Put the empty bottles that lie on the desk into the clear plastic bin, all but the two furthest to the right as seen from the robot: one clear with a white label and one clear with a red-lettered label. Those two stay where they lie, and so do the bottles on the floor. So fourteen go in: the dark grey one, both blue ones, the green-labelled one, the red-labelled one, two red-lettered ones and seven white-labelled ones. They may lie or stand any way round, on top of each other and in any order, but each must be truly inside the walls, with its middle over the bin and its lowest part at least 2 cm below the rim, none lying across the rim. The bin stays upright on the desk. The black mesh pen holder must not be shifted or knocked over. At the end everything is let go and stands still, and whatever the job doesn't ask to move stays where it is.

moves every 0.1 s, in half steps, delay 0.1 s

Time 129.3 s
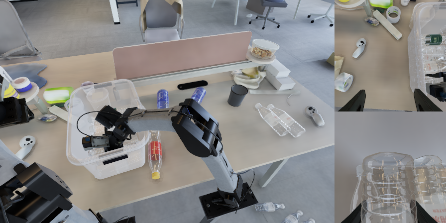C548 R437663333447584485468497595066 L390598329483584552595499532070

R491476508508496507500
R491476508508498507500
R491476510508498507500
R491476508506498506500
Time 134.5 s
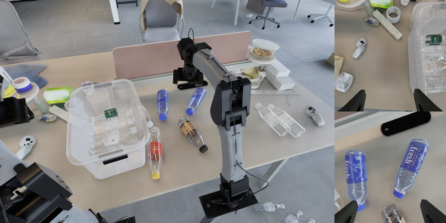C548 R525637419502591541599503490091 L390598329483584552595499532070

R582624545492560493500
R569608533492550491500
R544580520494532492500
R527552515499520491500
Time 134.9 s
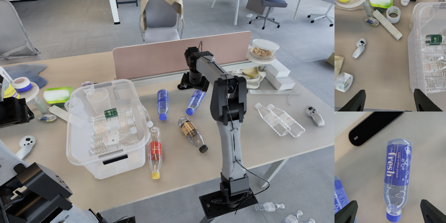C548 R537650426512592537593503463091 L390598329483584552595499532070

R518538510499512491500
R517538507497508491500
R517538507495506490500
R515538507495506488500
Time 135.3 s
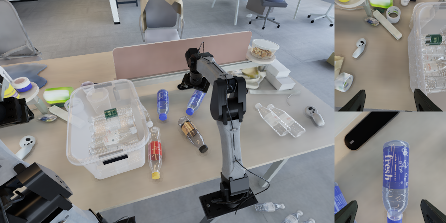C548 R538651427513592537591504459091 L390598329483584552595499532070

R513536506497504491500
R510526503498504493500
R505514497
R504512495
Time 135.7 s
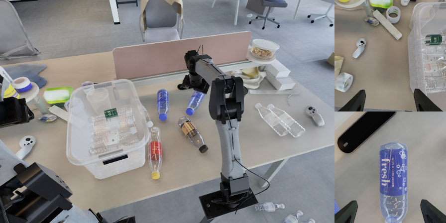C548 R539655428517591537590501457091 L390598329483584552595499532070

R500512494
R500512494
R497510495
R497506497
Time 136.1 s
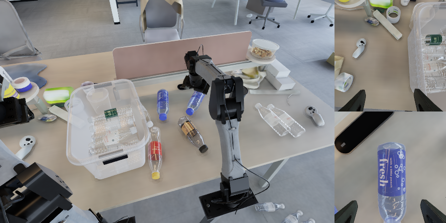C548 R540655428518591536590499456091 L390598329483584552595499532070

R499504497
hold
hold
R497496501
